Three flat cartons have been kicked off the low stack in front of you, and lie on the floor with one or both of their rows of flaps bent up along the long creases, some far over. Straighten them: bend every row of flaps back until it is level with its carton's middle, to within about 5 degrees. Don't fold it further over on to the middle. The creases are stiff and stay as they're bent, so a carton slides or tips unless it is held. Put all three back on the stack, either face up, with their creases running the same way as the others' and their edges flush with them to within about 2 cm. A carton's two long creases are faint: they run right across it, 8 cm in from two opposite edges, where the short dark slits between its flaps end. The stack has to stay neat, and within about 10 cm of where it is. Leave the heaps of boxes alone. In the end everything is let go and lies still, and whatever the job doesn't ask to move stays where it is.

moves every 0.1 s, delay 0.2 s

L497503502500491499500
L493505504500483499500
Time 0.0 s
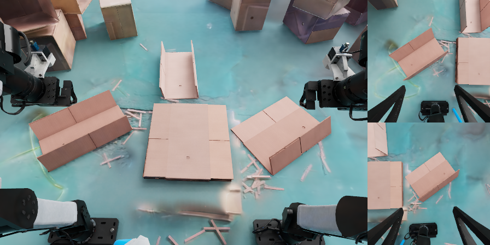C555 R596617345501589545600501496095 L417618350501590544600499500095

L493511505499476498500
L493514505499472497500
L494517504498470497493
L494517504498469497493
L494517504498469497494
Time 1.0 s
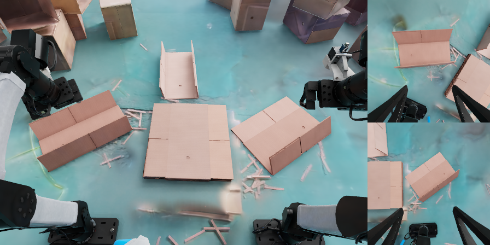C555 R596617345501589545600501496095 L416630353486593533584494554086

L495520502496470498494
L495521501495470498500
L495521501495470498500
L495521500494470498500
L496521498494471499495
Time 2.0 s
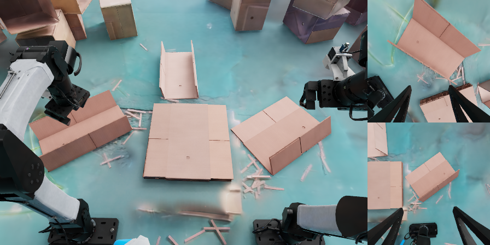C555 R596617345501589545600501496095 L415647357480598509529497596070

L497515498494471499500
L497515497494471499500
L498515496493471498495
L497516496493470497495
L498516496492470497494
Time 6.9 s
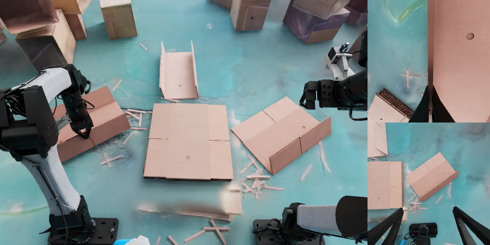C555 R596617345501589545600501496095 L415671355495597477447517583005

L524488493501527502495
L525491492500530501495
L524489494502530501495
L522488496504529501495
L522488497504529501495
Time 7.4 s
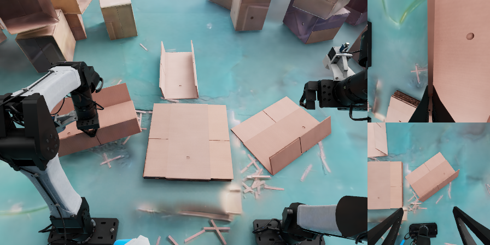C555 R596617345501589545600501496095 L425669352489597480473517595005

L522489499504529501495
L522489501504530502495
L522490501503530502495
L523489502503530501495
L523489503504529501495
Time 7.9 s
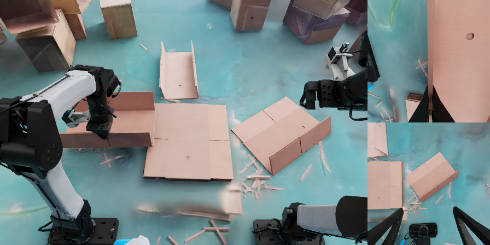C555 R596617345501589545600501496095 L436668350483598485507516598005

L523489505504529501495
L523489506504530501495
L523489507504530501495
L524489509504530501495
R489506504500500506500 L526489511504530501495
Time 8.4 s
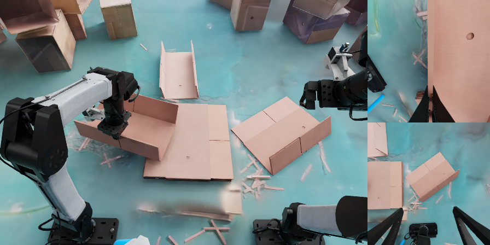C555 R596617345501589545600501496095 L446669350480598491541516590005

R478512508500501511500 L527489514503530501495
R467521510498500516490 L526490516503527501495
R460525510497498518490 L524492516502525502495
R460524510497498519494 L520492513502522502495
R460524510497498519492 L520491513502521502496
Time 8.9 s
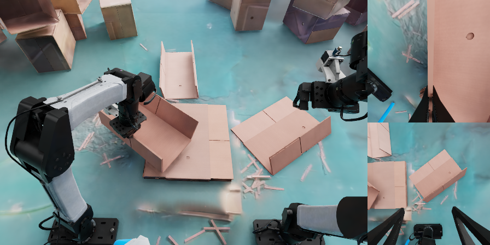C555 R590623347492590543599511496086 L456668352478598498568517571005

R458525510497497519492 L521491513502521502495
R458525510496497518495 L522491513502521503495
R458526510496496518492 L523492513501522503495
R458526510496496518492 L523491512501522504496
R459525509496496518500 L522491512501521504496
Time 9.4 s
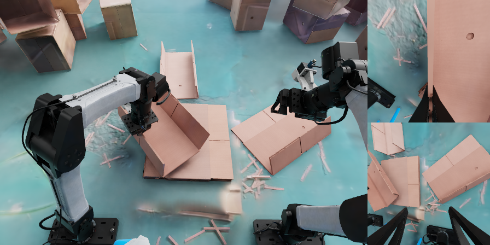C555 R576634350473589537595530498075 L465668355477597502583518553005

R459525509496496518492 L522491512501521504495
R458525509496496519492 L523491511501521504496
R459525508495496518500 L522491511501521504496
R459526506494496518493 L525491511501521504496
R461525504494496517493 L525490511501521504496
